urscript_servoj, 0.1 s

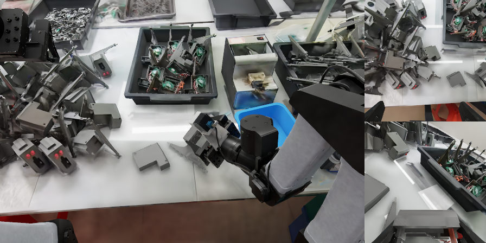R joints 25 102 13 69 -19 -28, 302 -28 64, 67 67 -32, 74 -58 33, 73. L joints 14 76 97 -84 6 11, 270 278 316, 48 1 -88, 2 -100 1, 95. Camera -68 0 567, 63 2 -78, 2 -100 -1
servoj([0.4347, 1.7737, 0.2216, 1.2073, -0.3261, -0.4831]) # right
rq_move(58) # right
servoj([0.2464, 1.3210, 1.6975, -1.4615, 0.1107, 0.1892]) # left
rq_move(0) # left

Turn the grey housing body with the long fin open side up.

servoj([0.4372, 1.6740, 0.2365, 1.0636, -0.3253, -0.4806]) # right
rq_move(167) # right
